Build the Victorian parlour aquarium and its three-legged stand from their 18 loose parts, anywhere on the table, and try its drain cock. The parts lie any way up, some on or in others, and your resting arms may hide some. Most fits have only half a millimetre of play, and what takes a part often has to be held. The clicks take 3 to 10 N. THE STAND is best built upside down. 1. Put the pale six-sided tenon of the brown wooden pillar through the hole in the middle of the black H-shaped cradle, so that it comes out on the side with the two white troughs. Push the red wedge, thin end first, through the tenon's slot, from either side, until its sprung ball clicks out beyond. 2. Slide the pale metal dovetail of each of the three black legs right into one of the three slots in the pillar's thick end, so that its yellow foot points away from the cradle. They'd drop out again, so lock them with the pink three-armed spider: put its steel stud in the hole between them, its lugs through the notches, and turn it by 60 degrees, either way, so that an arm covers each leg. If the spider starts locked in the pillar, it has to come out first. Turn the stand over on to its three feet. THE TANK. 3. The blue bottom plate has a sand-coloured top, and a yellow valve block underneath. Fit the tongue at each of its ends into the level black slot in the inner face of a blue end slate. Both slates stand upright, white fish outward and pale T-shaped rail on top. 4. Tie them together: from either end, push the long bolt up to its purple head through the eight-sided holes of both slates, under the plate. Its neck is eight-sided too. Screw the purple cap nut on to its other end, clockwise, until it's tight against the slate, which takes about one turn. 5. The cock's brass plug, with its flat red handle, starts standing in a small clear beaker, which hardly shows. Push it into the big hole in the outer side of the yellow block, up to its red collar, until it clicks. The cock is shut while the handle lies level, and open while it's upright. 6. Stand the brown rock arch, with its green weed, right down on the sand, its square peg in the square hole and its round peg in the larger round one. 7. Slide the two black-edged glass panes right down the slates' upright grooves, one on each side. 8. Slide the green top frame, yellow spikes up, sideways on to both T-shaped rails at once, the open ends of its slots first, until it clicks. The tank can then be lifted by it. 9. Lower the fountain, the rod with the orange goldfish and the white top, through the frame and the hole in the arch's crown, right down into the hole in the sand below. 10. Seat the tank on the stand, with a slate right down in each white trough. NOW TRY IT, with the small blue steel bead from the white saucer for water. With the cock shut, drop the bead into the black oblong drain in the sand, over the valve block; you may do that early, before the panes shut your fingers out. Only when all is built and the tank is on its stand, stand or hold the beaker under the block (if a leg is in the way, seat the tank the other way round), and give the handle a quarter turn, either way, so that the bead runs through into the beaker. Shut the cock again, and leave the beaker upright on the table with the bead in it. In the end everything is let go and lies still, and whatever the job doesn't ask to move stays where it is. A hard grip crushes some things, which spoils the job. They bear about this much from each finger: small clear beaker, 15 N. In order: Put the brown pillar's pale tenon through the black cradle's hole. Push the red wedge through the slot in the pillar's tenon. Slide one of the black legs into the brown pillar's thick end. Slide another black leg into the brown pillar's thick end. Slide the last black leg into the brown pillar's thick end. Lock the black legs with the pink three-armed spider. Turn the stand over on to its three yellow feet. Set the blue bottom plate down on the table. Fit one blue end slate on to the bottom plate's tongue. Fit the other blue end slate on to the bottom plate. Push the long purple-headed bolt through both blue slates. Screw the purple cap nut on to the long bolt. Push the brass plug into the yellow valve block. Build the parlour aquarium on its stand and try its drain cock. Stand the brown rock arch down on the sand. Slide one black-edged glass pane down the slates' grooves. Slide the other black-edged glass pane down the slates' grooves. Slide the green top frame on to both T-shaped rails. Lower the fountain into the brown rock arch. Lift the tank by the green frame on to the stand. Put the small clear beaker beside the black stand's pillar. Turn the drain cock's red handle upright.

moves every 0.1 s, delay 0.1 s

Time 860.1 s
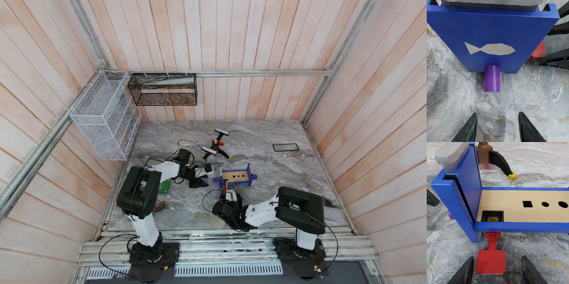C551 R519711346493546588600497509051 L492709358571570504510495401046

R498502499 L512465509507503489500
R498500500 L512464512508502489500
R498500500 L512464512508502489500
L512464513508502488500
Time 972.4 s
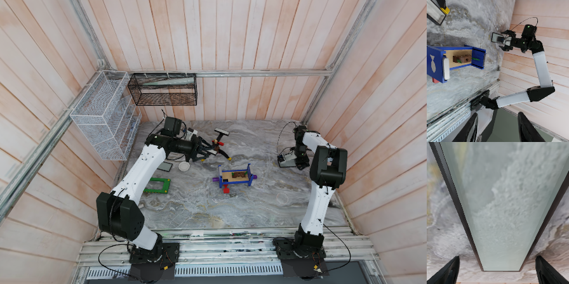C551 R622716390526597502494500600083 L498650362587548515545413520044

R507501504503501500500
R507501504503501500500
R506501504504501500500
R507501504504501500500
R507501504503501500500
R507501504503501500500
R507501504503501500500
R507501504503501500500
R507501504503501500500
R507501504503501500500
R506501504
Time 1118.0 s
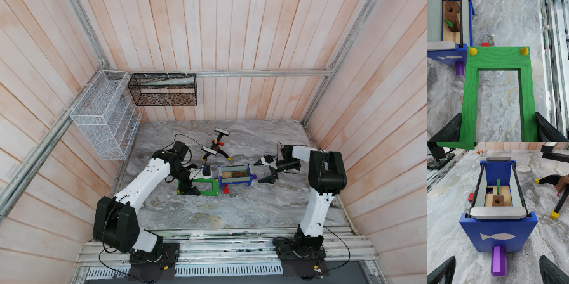C551 R555701365409541493492500600091 L488682339554584496502494400078

L536486509508495497490
L536489512508493496490
L539492512507493496490
L546494512507493495490
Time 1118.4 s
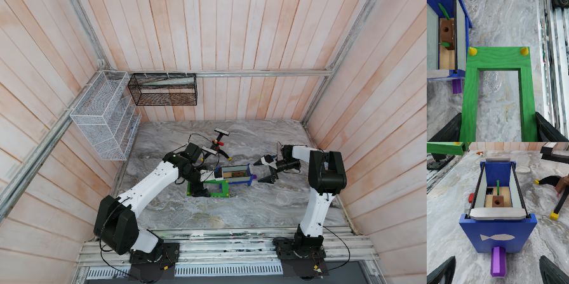C551 R555700365409541493492499600091 L499682337554584497502496400078

L539493512507494495490
L540492514507494493490
L543491515508493492490
L549492513508494491490
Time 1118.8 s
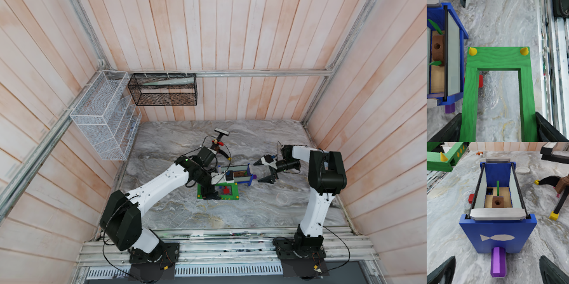C551 R555700365409540493492499600091 L510684335554584498503495400078

L543491512507495492490
L538489515507494491490
L535487516507494490490
L533487515507495490490
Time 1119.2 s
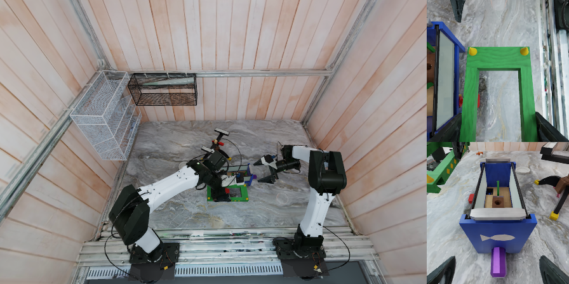C551 R555700365409540493492499600091 L519687334555583498505495400078

L532486513507496491490
L529485513507496491490
L526484514507496491490
L523484513507496491490
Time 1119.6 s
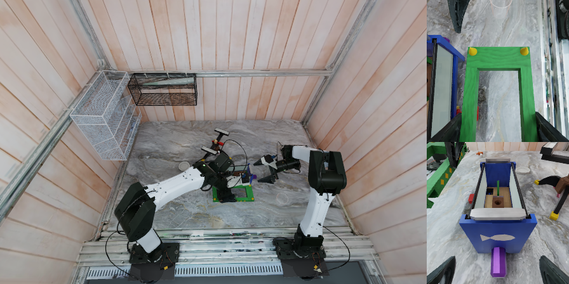C551 R555700365409540493492499600091 L525688334557582499505495400078

L522484513507497491490
L522484513507497491490
L523484512507497491490
L521484512507497492490
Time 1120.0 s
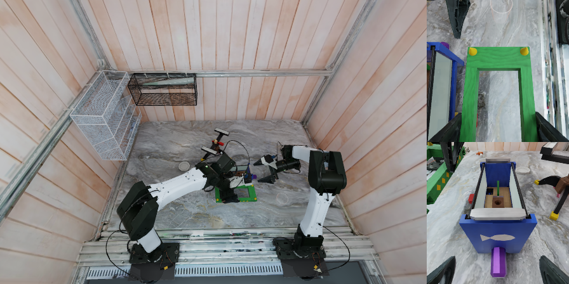C551 R555700365409540493492499600091 L527688334558582499506494400078

L518483513507497492490
L515482513507497492490
L513482514507497492490
L513483513507498493490
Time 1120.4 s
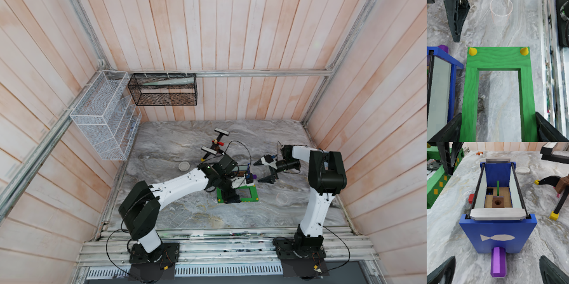C551 R555700365409540493492500600091 L529689333558581499507494400078

L513483513507498493490
L513483513507498493490
L512484512507498493490
L512484512507498493490
L512484512507498493490
L512484512507498493490
L512484512507498493490
